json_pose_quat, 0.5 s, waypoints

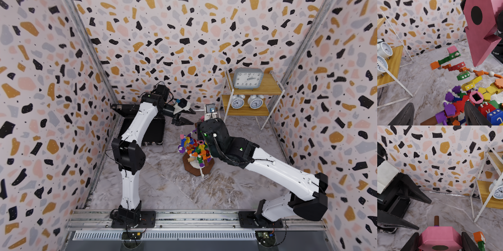R 308 -21 383, 95 13 -29, 15 -99 4, 43. L 382 32 317, -12 -95 -30, -96 19 -22, 58. Camera -129 62 879, 64 -2 -77, 0 -100 2
{"right": {"position": [0.308, -0.021, 0.383], "rotation": [0.028, -0.800, -0.072, -0.595], "gripper": 0.043}, "left": {"position": [0.382, 0.032, 0.317], "rotation": [0.396, 0.459, -0.663, 0.439], "gripper": 0.058}}

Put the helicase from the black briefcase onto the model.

{"right": {"position": [0.306, -0.022, 0.378], "rotation": [0.021, -0.802, -0.079, -0.592], "gripper": 0.000}, "left": {"position": [0.382, 0.032, 0.318], "rotation": [0.397, 0.458, -0.663, 0.440]}}
